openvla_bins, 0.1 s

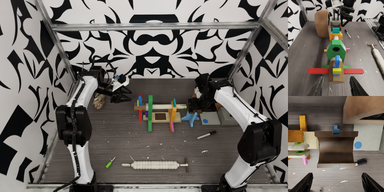R 286 74 868, 1 44 90, 100 -3 0, 80. L -74 -2 834, 91 26 34, 1 78 -63, 43. Camera 882, 0 -63 -78

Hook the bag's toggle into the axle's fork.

128 128 128 128 128 128 226 128 128 128 128 128 128 123
